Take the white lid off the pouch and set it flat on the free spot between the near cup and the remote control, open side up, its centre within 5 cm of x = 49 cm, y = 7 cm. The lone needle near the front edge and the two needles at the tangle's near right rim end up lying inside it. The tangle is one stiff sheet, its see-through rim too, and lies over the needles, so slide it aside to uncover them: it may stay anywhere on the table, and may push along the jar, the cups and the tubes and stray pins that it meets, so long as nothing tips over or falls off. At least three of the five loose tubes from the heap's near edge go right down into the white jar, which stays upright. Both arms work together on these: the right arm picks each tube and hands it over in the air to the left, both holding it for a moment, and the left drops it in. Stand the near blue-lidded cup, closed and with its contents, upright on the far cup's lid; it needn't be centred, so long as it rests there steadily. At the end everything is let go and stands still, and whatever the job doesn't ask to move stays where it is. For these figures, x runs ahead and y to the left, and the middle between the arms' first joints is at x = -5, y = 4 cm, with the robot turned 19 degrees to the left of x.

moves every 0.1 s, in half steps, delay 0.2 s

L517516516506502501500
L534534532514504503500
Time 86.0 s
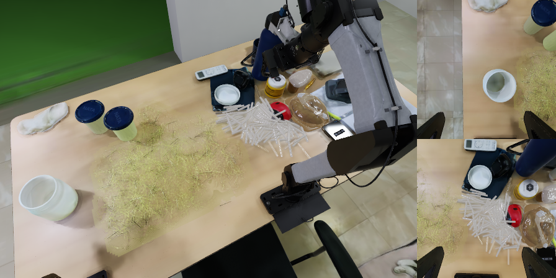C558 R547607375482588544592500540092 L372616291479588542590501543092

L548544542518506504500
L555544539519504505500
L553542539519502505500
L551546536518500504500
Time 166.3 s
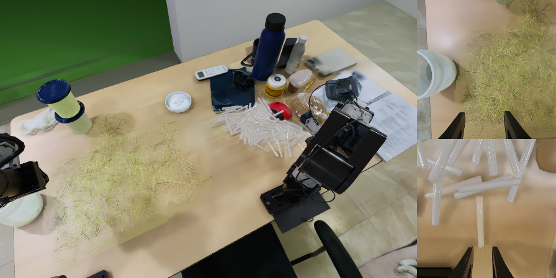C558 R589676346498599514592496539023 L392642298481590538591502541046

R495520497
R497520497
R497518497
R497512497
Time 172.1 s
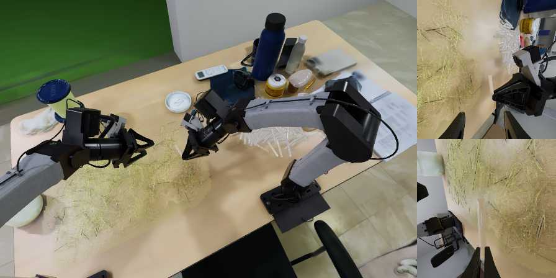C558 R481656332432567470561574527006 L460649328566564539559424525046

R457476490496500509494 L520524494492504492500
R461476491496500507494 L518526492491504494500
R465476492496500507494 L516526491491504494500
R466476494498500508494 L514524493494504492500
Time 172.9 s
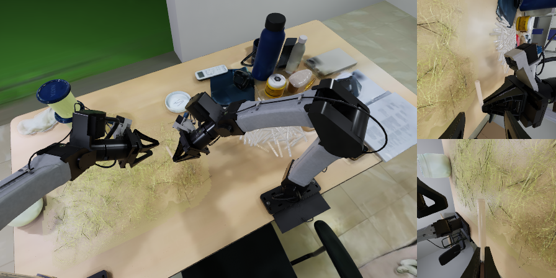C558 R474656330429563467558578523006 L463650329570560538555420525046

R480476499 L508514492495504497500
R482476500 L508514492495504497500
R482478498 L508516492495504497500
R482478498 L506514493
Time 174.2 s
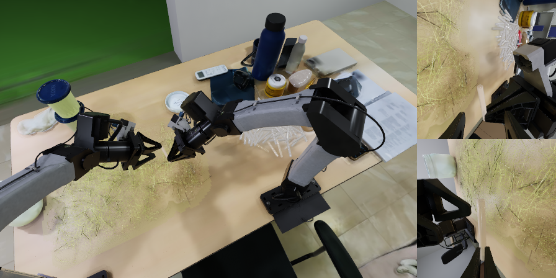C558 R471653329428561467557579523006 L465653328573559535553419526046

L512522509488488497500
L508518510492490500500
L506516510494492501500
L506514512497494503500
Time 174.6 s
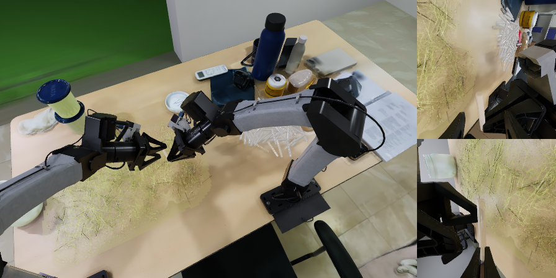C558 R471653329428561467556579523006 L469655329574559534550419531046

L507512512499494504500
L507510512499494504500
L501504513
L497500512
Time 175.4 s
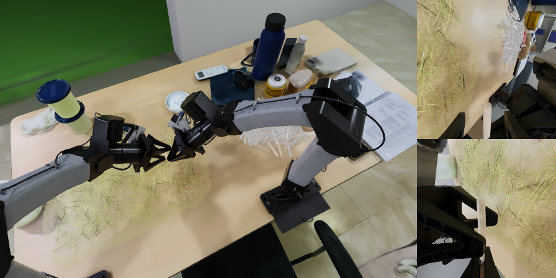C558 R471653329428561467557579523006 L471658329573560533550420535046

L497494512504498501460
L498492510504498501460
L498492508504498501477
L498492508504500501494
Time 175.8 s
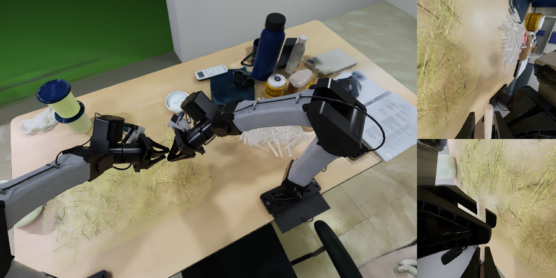C558 R471653329428561467557579523006 L471659330572560533550421535016

L499494506504500501494
L501492506504500501494
L499492506
L501492506
L501492504
L501494504
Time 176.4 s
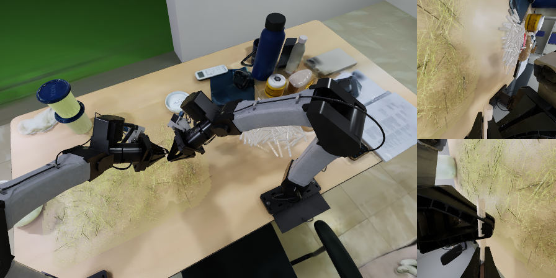C558 R471653329428561468557579523006 L471659330572561534550421535007

L501494502
L501494502
L501494502
L501494502
R500500498498498500518 L501496502
R502500499498498500518 L501496502
R500500498498498500513
L498512489
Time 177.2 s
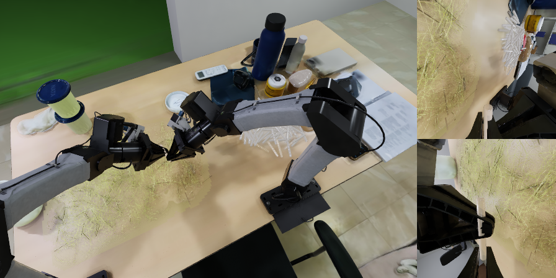C558 R471653329428561467556579523016 L471657332572560535550420534007

L497516485494502501494
L497516487494502501494
R520486513 L475500476494500501494
R539474519 L452484466494500501494
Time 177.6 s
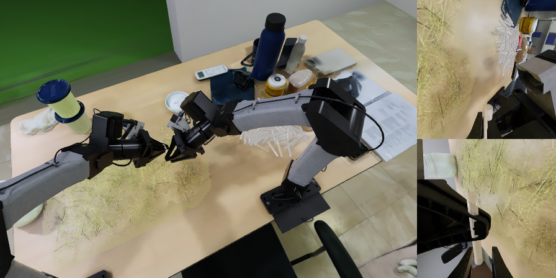C558 R471653329428561466556580523023 L471656333572559537550419532007

R554468525506502499493 L433470462498498508494
R562466535513504499493 L418452471507496514494
R563476529517500498500 L418456475512494521494
R562488527520498494500 L415470478510492527494
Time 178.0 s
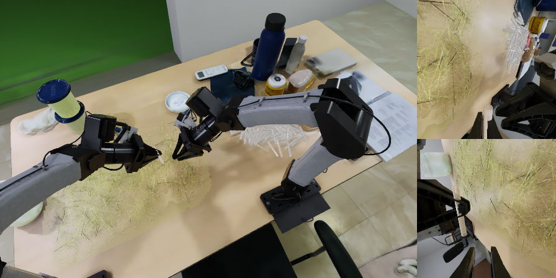C558 R478652331432564465561576520018 L464656327569564533552424539007

R562496525522498493500 L409478483511490533494
R564500527525500491500 L407480485512490536494
R567504530525500489500 L406476488514490538494
R571512531525500487500 L404472488514490538494
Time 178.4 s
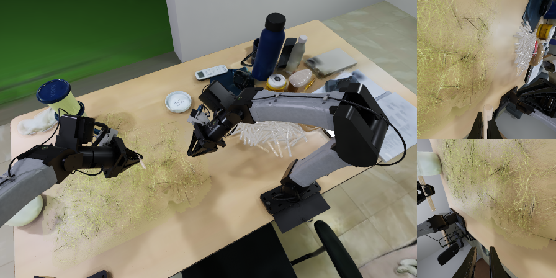C558 R488651333437570468567571522017 L452653322559573535560432542007

R571516529524500485500 L402470490514488538494
R574518527524500483500 L401466491514488538494
R576522526523500481500 L401466491513488540494
R576524526523500481500 L401466491513488540494
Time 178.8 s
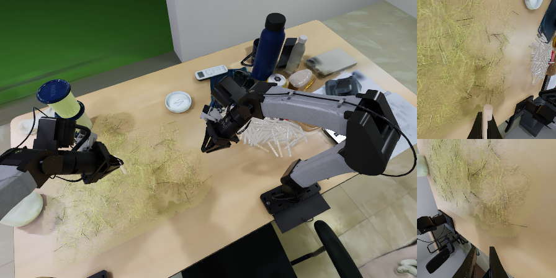C558 R499651336443578474573563527017 L438652317543582538569443545007

R579528524523500481500 L400468489511488540494
R581530523521500478500 L398468487509488541494
R584532519520498476500 L399468485509488541494
R584534517518498475500 L399468485509488541494
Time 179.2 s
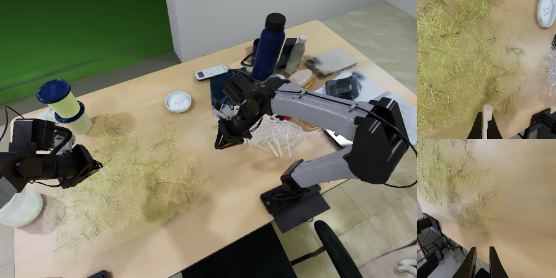C558 R509652340450584481579554530017 L425651314526587541575455548007

R586534518518498475500 L397468482509488541494
R587534516518498475500 L398468480507488543494
R587534516518498473500 L399468476507488543494
R587534514518498473500 L399470475505488542494
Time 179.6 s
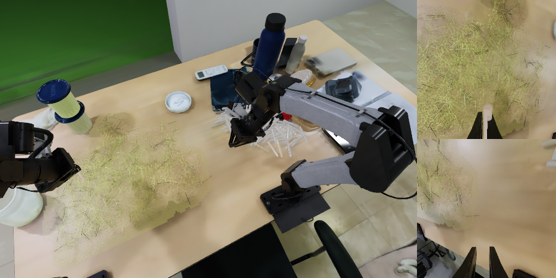C558 R520655343459590488585543532017 L410649311507590544579469552007

R588534512517498473500 L397472474505488542494
R588534510517498473500 L398476470501488541494
R588534510515498471500 L399484468500490537494
R588534508515498471500 L400488469500490535494
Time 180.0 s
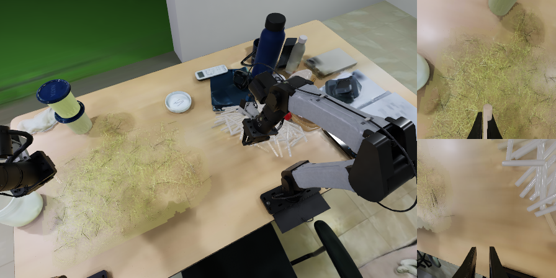C558 R531657346468595496589531533017 L396647308487588546580482557007

R589536506513498470500 L403498467499492531494
R590536502513498470500 L407504466496494526494
R590538500511496470500 L407510466495496519494
R589538498511496472500 L411514469494500515494
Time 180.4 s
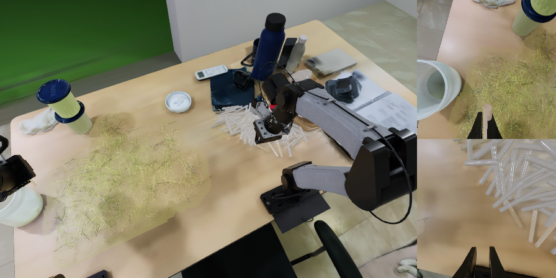C558 R542660349479598505592518533017 L380645305471584546578493562007

R565532495507496477500 L444516477494502509494
R557534495507494479500 L457522484493506504494
R552536498506496481500 L458526488496506501494
R552538496506498483500 L452526487
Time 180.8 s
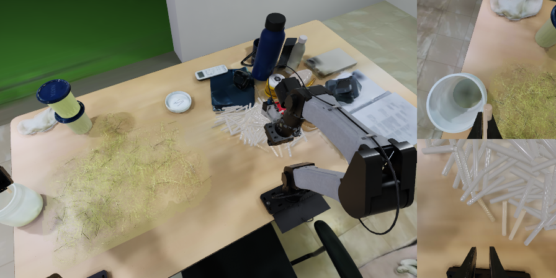C558 R552663349489599509594507533017 L366646301462581544576501565007

R538528494503498486500 L472524489497504497494
R527530492503498488500 L479520491497506497494
R518532492502498490500 L479518493
R517536488500500492500 L477518493
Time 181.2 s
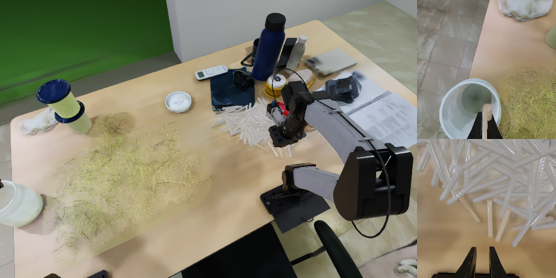C558 R557667350494599513594501534017 L359648300461581543577503564007

R517532490497500493500 L481516495
R515530489497500493500 L482512496
R515530489497500493500 L483512494
R515532487497500493500 L481510495
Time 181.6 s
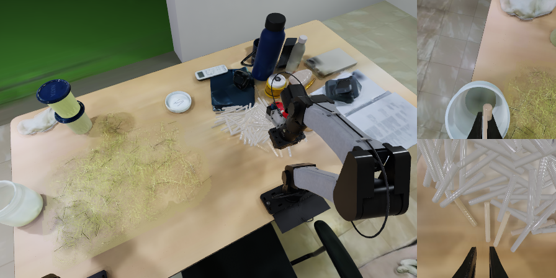C558 R558669350495599513594500535017 L356649299462582543577503563007

R515532487497502493500 L481508495
R513526487497502493500 L486506497
R513522487497502493500 L492502500
R513518489497502495500 L496500501
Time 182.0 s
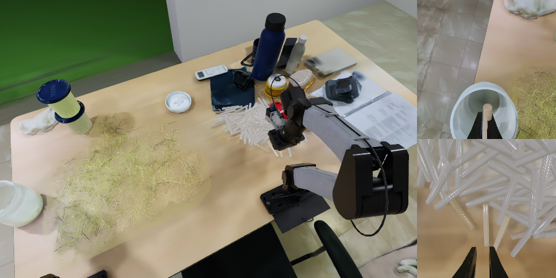C558 R558672350495599514594499535017 L353651298462582543577503563007

R513518489 L494500501
R511516488 L494500501
R511516488 L494500501
R508512492
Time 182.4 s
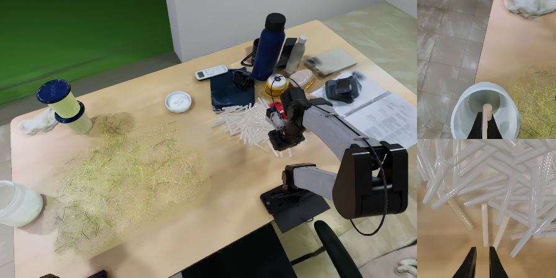C558 R559673350496599513594499535017 L353651298463582543578503563007

R507506496
R504502499
hold
hold
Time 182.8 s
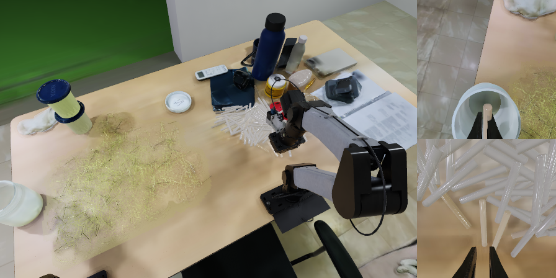C558 R560674349497599512594498534017 L352651298463582543578502563007

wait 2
R500510498500494500500 L500508500
R499518494500490500500 L500514502
R500522490500488500500 L504522499
R500520492500490500500 L507530496
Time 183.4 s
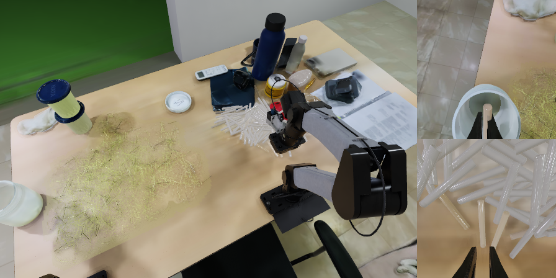C558 R560675349498599513594497535017 L352651299462581544578502563007

R499516496500492500500 L510532494497500495494
R499514496 L509532496
R499516496 L510532494
R499516496 L512532494
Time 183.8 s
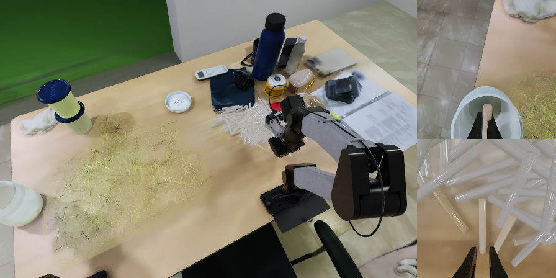C558 R560679348498599514592497540017 L351653299461581545578502563007

R499512496 L510528494
R499506496 L510522494
R499504498 L509518496
L509516496
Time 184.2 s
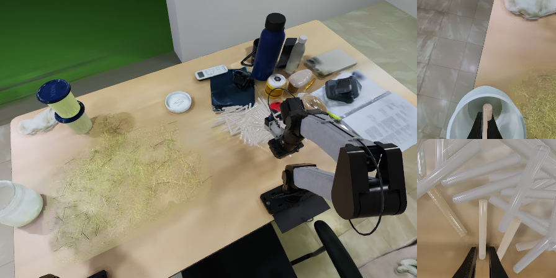C558 R560680347498599514591497540017 L351655299462581545578502563007

R499502498 L509516496
R499502498 L509516496
L507512497
R498500500498500501483 L504506499499500498540
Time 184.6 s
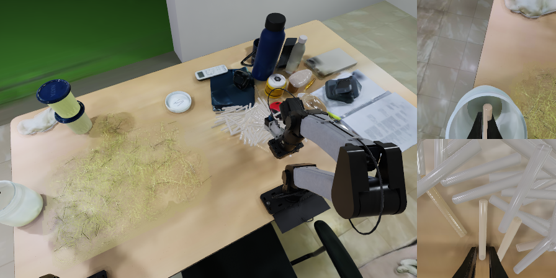C558 R560681347498599514591497540017 L352656299462581545578502563007

R498500500500500500483 L504504499499500498540
R500500500500500500494 L502502499498500500525
R500500500500500500494
R500500500500500500494
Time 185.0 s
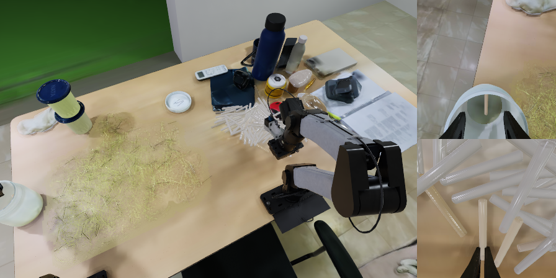C558 R560681347498599513591497540006 L352657298463582544578502563045

hold
hold
hold
hold
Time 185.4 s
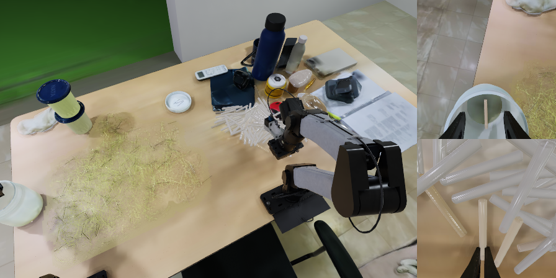C558 R560681347498599513591497540006 L352657298463582544578502563045

hold
R500474498 L511474505
R501448494 L525448508
R498424501 L536424521506502501500
R494412517509500504494 L538404531511502505500
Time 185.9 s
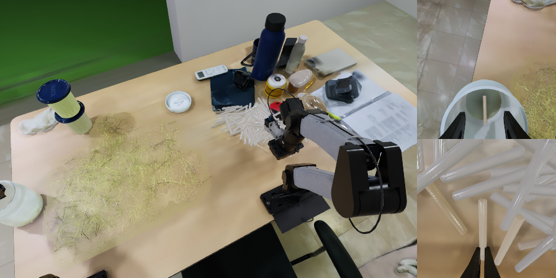C558 R561680345498599510591498541006 L355658297466585541578501562045

R477418517506500508494 L552418533513504499500
R460426513501500513494 L562438535512504493500
R438440512498500518494 L570460533511504486500
R425448511495502523494 L574468534510506482500
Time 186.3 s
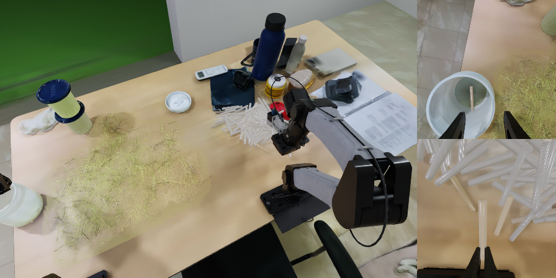C558 R560669345498600510591498541006 L364650300472587541580498559045

R417458503490506524494 L576468534513506480500
R414460499488508526494 L580466537513508478500
R413464494487508528494 L584468538514508476500
R412466492487508528494 L584470538514508476500
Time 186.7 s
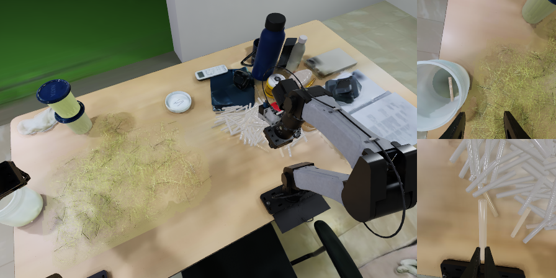C558 R550662346489599506589507544006 L377650302483590541582490556045

R411468487485508527494 L586474538512508474500
R409470487485506527494 L586476536511508472500
R408470491485508527494 L588476537511510472500
R406470488485506527494 L590480537509510471500
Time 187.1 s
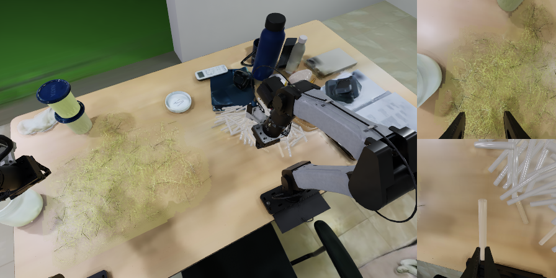C558 R539660344479598498588519543006 L391649306496590543583479552045

R407470485485506527494 L590480535509510471500
R408470483485506527494 L590480537509510471500
R408472481483506527494 L590478537509508469500
R408472479483506527494 L592480538507510469500
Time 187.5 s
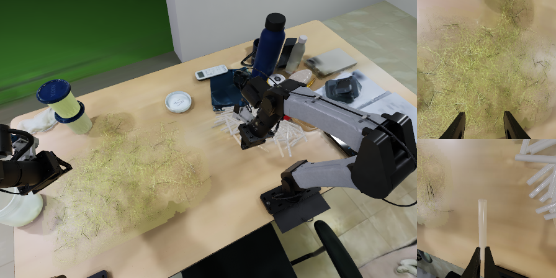C558 R526659342469595492585531542006 L405649309511590542582468547045

R409472477482506527494 L592480538507510469500
R411472475482504527494 L594480538507510469500
R412472473480504526494 L594478536507510469500
R412472473480502524494 L595480534507510469500
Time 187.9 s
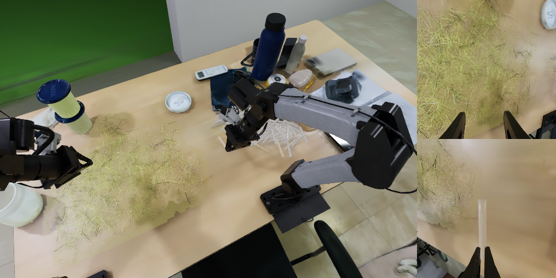C558 R514658340458590487581543540006 L418649313525587541580457542045

R412472471480502524494 L593480532505510468500
R412472471480502524494 L594482528503510468500
R414470472478502524494 L595486526501510467500
R417474470477502521494 L597486526502512466500
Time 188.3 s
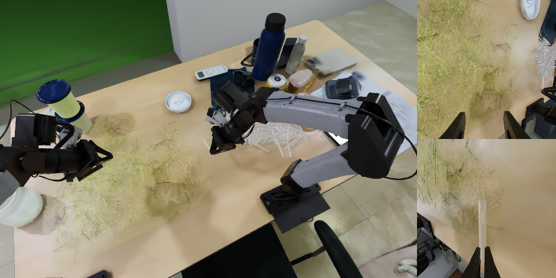C558 R503658338449584482576553537006 L431649318537583542576447538045

R417474470479500522494 L595490524500512465500
R415470468479500522494 L595494522499512467500
R442472474482500514494 L567494511498510475500
R446474477483500512494 L560500508497508477500
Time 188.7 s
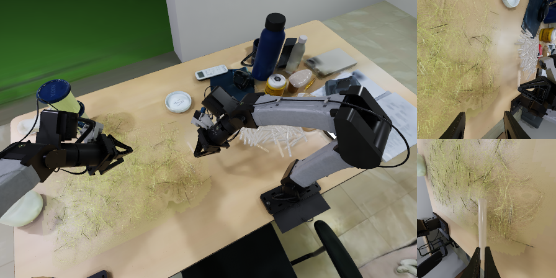C558 R489657334439575476568566532006 L446649323553575540568434532045

R445472481486500515494 L555500511499508477500
R441474480486498515494 L560506508499510479500
R459476482488498509494 L543508500495508485500
R462476485489498510494 L535510500497508487500
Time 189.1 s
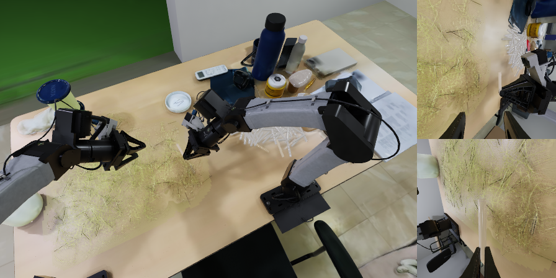C558 R482656332434570473564572528006 L455649326562568539562427529045

R462474487491498512494 L532508503501506488500
R462474485491496512494 L532510503501508488500
R467478484492496508494 L529510499498508489500
R468476486492496508494 L527508500498506489500
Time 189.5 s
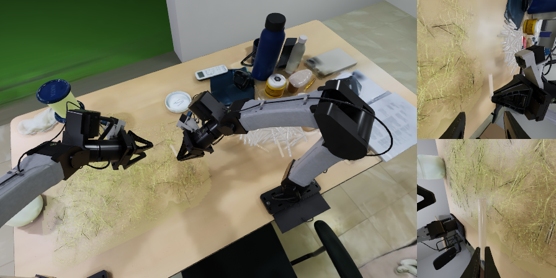C558 R477656331431566471561575525006 L459650327566565538558424528046

R466474488494496509494 L527506500500506490500
R468474488493496511494 L527508500500506490500
R468476486495496511494 L525508498500508490500
R476478488496496507494 L519506496498506491500
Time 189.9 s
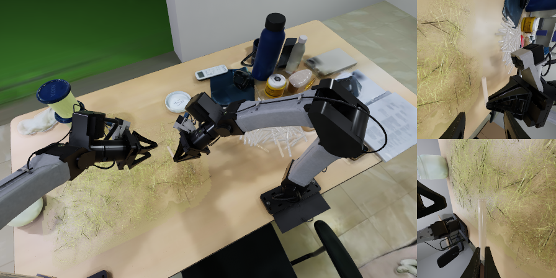C558 R475656331430565469560576524006 L462652328568563537556422528046

R482480488495496505494 L515500495499506494500
R484480490495498505494 L513496495501506496500
R484480490497496505494 L512496494501506496500
R485480492497496505494 L511496496501506496500
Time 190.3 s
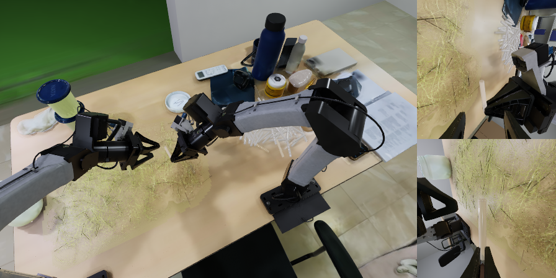C558 R473656330429563468559578523006 L463653329570561536554421528046

R485480492497496505494 L511496496501506496500
R487482493 L509496498
R491488494 L506496499
R497494497 L504496501
